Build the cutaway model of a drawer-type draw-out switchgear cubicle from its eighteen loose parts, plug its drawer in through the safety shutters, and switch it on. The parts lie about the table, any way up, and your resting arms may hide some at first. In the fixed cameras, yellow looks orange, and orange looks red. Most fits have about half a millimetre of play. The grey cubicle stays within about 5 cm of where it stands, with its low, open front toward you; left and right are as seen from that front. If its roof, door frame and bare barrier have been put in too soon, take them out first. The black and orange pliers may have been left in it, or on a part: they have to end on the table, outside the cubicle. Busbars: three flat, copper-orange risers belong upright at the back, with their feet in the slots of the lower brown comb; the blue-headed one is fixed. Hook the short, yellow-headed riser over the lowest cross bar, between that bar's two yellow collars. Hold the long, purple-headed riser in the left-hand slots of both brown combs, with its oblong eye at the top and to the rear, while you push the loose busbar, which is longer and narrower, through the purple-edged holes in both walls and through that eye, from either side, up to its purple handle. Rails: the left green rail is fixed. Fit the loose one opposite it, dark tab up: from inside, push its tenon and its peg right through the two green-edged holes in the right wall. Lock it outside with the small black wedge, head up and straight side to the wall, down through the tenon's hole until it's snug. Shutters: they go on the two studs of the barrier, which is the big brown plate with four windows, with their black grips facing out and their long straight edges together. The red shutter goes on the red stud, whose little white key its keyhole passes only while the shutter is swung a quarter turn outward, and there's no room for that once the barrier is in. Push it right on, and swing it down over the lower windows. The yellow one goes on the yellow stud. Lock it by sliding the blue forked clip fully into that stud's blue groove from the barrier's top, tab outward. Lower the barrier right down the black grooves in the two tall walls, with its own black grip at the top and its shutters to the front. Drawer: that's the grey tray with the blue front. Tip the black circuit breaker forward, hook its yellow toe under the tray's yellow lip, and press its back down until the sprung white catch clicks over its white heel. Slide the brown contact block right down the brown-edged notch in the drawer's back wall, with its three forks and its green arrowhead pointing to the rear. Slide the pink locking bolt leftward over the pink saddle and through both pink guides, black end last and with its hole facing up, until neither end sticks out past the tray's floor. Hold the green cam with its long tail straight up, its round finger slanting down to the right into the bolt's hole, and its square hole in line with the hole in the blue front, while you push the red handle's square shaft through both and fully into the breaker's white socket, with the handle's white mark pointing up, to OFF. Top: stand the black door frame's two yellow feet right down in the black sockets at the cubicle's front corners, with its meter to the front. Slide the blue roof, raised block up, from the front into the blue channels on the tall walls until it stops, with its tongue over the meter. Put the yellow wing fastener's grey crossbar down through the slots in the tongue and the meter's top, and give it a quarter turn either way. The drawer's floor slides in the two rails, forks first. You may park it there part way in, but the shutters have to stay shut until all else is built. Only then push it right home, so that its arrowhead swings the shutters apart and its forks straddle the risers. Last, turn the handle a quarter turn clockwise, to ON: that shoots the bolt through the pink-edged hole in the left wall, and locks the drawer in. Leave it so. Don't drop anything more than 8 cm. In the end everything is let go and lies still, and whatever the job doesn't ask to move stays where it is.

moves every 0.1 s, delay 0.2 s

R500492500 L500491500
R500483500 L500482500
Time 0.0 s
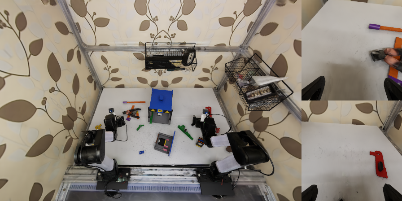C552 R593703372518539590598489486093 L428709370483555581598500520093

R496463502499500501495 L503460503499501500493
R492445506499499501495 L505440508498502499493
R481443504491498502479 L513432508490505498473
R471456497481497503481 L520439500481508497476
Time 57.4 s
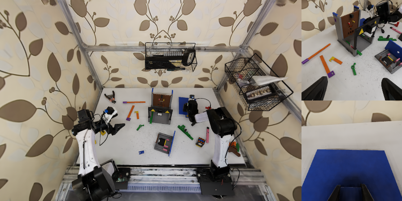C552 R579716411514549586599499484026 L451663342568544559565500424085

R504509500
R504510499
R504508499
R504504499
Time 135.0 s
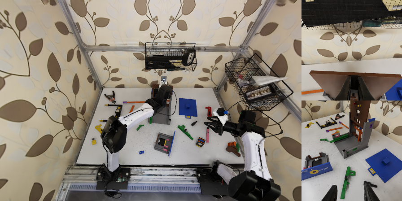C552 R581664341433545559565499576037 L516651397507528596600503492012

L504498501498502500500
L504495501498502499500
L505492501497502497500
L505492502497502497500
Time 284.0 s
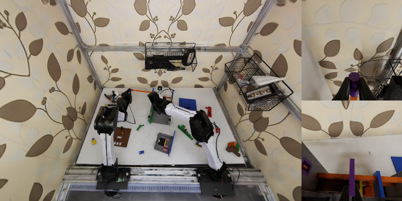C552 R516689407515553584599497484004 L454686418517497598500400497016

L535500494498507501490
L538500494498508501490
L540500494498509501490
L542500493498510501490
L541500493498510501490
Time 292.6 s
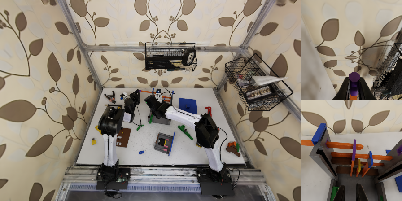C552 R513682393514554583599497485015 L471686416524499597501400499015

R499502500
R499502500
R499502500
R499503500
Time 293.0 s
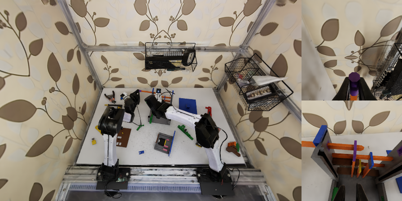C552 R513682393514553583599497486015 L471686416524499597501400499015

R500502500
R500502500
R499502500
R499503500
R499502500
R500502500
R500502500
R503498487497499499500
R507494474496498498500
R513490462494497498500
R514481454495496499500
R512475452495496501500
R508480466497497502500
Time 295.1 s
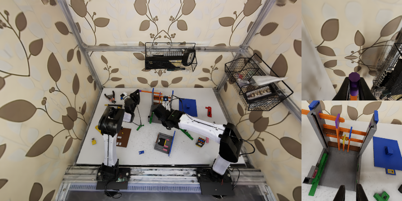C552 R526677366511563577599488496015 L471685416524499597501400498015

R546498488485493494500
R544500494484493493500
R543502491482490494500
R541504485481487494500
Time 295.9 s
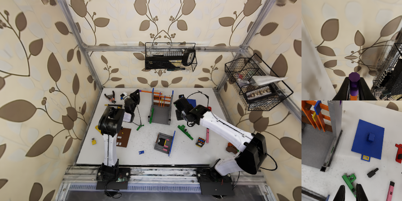C552 R554675362510580559598481510015 L471685416524499597501400498015

R532500466484482502500
R530500462485481504500
R526499460486481505500
R521496457488480508500
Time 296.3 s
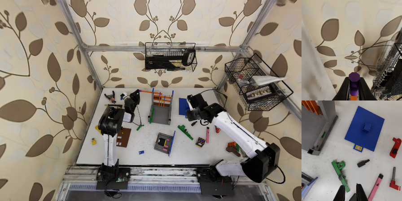C552 R567674356503588548596484523015 L471685416524499597501400498015

R516495454489478510500
R512496453490479510500
R506493450494478512500
R501491448496478514500
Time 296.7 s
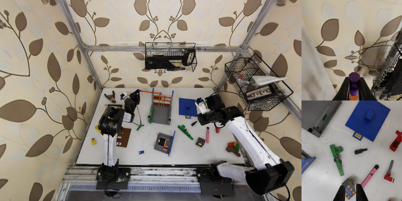C552 R577671347491591541593492536015 L471685416524499597501400499015

R497492453497480514500
R491488453501480516500
R486486452504479517500
R485490462503483514500
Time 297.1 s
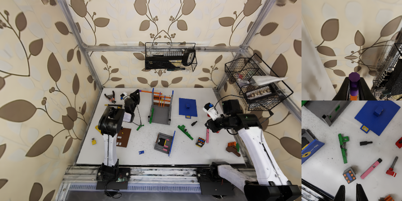C552 R582667335476589540587501549015 L471685416524499597501400499015

R479485464508483515500
R475484465511483516500
R480486481514484518500
R481487498518484518500
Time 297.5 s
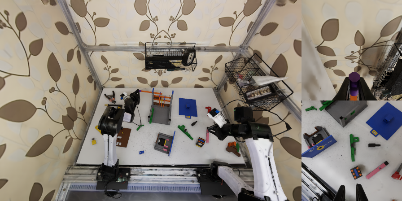C552 R581663325463582545581504559015 L471685416524499597501400499015

R484494518518484518500
R489499529516485516500
R493497533516488514500
R495493529515490511500
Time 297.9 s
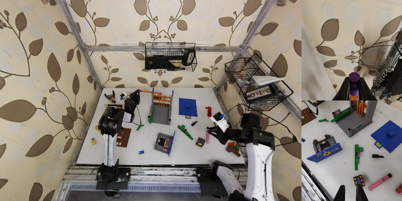C552 R579662326451570551575504566015 L471685416524499597501400499015

R496492523515492510500
R496493518513493509500
R496494514511494509500
R496494511509495509500
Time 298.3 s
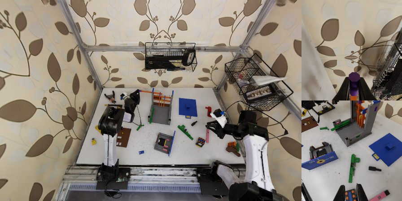C552 R580664335442561554570502572015 L471685416524499597501400499015

R496494508507496508500
R495495506506496508500
R495495505506495508500
R496497506505495508500
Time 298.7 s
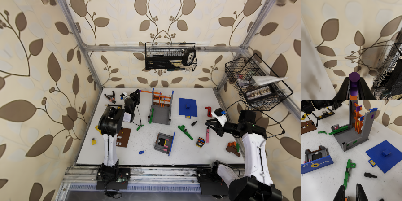C552 R581665339439555557568498574015 L471685416524499597501400499015

R496497505505496508500
R495496502504496507500
R494494500503497507500
R494493499502497506500
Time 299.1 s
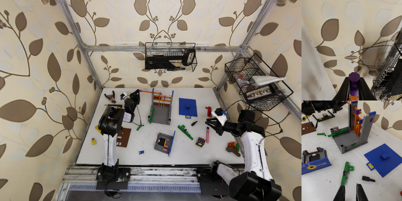C552 R582666341437551558566497575015 L471685416524499597501400499015

R494494498501498506500
R494495497500498506500
R494495497500498507500
R494496497500498506500
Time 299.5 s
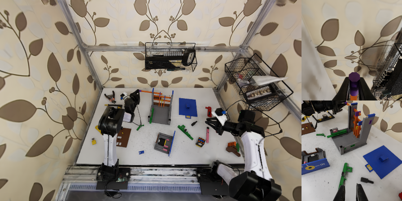C552 R582665341436550559566495575015 L471685416524499597501400499015

R496498497499499505500
R497499498499499503500
R499500498
hold
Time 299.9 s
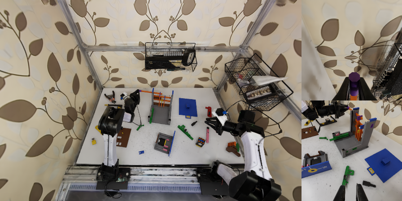C552 R580664341433546558564497576015 L471685416524499597501400499015

hold
hold
L503500498501500499490
L506500498
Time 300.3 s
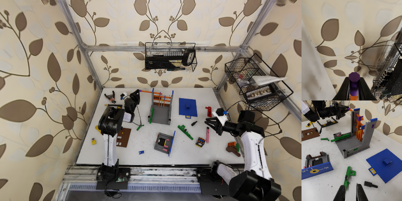C552 R580664341432546557564500576015 L471685416524499597501400499015

L505501498502500499490
L507500497
L510500497
L513500496
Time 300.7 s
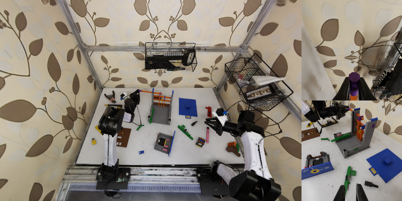C552 R580664340432546557564500576015 L471686416524498597501400498015

L515500496
L516500496
L500500500500500500490
L500500500
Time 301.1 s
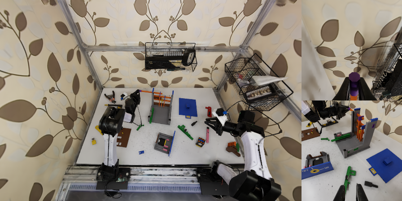C552 R580664340432546557564499577015 L471686416522498598501400498015

hold
L502500499
L505500499499502500490
L508500499497503500490
L511500498496504501490
L513499498495505501490
L514499498495505501490
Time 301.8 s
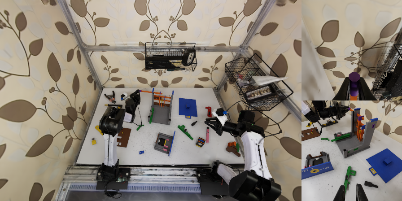C552 R580664340432546557564499577015 L471686416522498598500400498015

L516499497496505502490
L518498496497506502490
L518498495497506502490
L519498495497506502490
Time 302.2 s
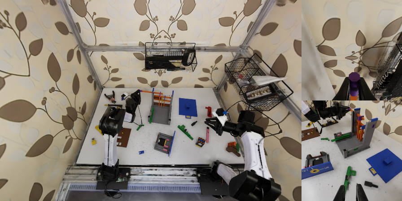C552 R580664340432546557564499577015 L473686416523500597500400500015

L520498494497506502490
L521498493498506502490
L522498493498506502490
L521498493498505502490
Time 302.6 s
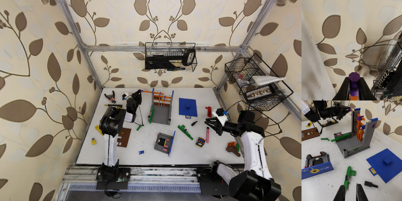C552 R580664340432546557564499577015 L475686416524501597499400501015

L519498494498503502490
L515498495498501502490
L512498496498500502490
L509498497498499502490
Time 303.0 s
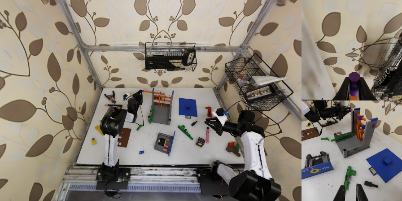C552 R580665341432546557564499576015 L477686415524501597499400501015

L510498497
L511498497
L511498498
L511498498
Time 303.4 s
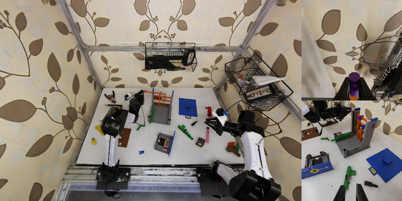C552 R580665341432546557564499576015 L480686414523501597499400501015

L511498498
L510499498
L511499498
L511498498
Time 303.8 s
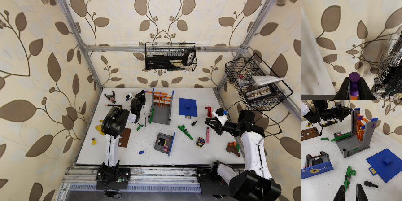C552 R580664341432546557564499576015 L482686414523501597500400502015

L511499498
L511499498
L511499498
L511499498
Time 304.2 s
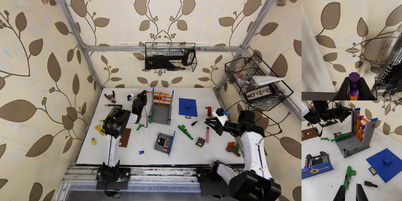C552 R580664341432546557564499576015 L485686413523502597500400502015

L511499498
L511499498
L510499499
L509499499
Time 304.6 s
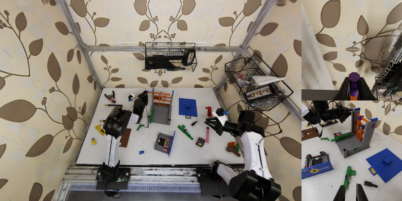C552 R580664341432546557564499576015 L487686413522502597500400502015

L507499499
L506499499
L506499499
L506499499
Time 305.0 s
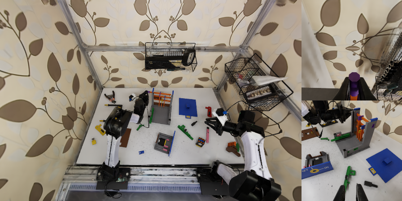C552 R580664341432546557564499576015 L488686413522502597500400502015

L507499499
L507499499
L506499499
L505499500
L505499500
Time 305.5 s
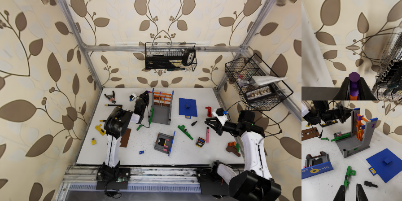C552 R580664341432546557564499576015 L489686413522503597500400503015

L504499500
L501500500
L500500500
L501500500
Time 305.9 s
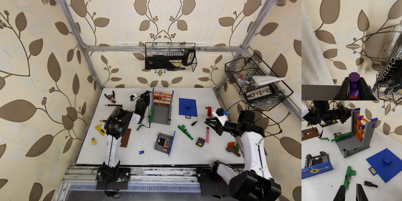C552 R580664341432546557564499576015 L490686412523503597501400503015

hold
L504500499
L506500499
L508500499
L509500499
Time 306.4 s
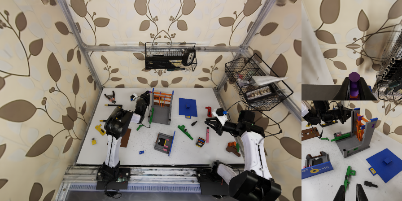C552 R580664341432546557564499576015 L491686412523503597501400503015

L510500498
L509500499
L507500499
L506500499
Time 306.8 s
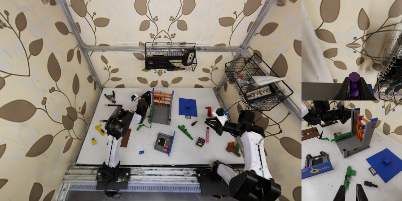C552 R580664341432546557564499576015 L492686412522504597502400503015

L508500499
L511500498501503499490
L513499497501504499490
L514500496501505499490
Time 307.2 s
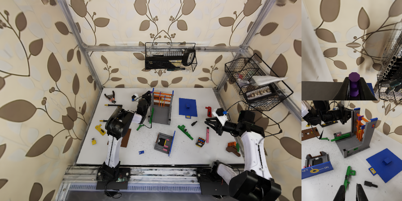C552 R580664341432546557564499576015 L493686412522504597502400503015

L517499495501507499490
L519499494501508499490
L522499493501509499490
L525499492501510499490
L527499491501511499490
L527499492501511499490
L527499492501511499490
L527499492501511499490
L527499492501511499490
L527499492501511499490
L500500500500500500490
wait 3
L502500499500501500514
L502500499500501500511
L502500499500501500509
hold
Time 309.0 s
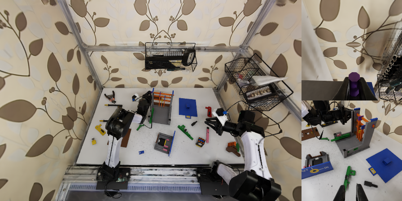C552 R580664341432546557564499576015 L494686411523504597502400503025

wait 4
L497500497
L496501492
L495501488
L494501486
L492496486
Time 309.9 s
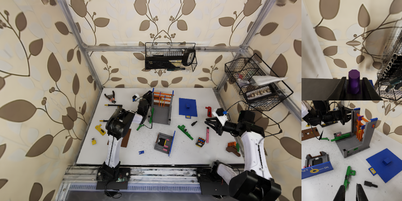C552 R580664341432546557564499576015 L495687410524504597502400504025

L492494490
L491490491502497499500
L490487491503496499500
L490488489502496499500
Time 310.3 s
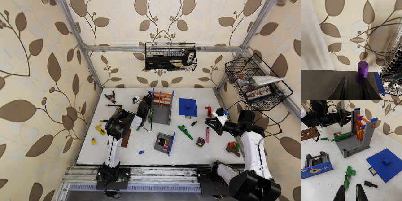C552 R580664341432546557564499576015 L495689408526506596503400506025

L489488490502496499500
L489488493502496499500
L488489496502495499500
L489491498502495499500
